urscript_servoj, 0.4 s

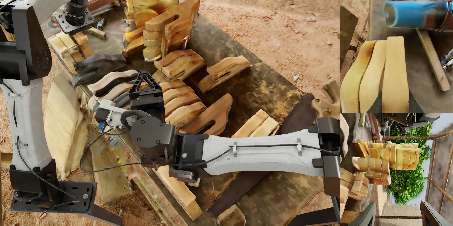R joints 83 146 118 26 73 -89, 226 171 199, 98 18 -1, 0 2 100, 63. L joints -4 134 118 -59 -26 -41, 518 450 77, 27 42 -87, 67 -73 -15, 28. Camera -97 95 657, 47 3 -88, 4 -100 -2
servoj([1.4569, 2.5474, 2.0659, 0.4553, 1.2768, -1.5600]) # right
rq_move(82) # right
servoj([-0.0756, 2.3322, 2.0534, -1.0230, -0.4514, -0.7158]) # left
rq_move(177) # left

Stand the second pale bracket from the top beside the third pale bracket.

servoj([1.4562, 2.5404, 2.0525, 0.4566, 1.2725, -1.5603]) # right
rq_move(80) # right
servoj([-0.0753, 2.3876, 2.0878, -1.0373, -0.4474, -0.7164]) # left
rq_move(255) # left
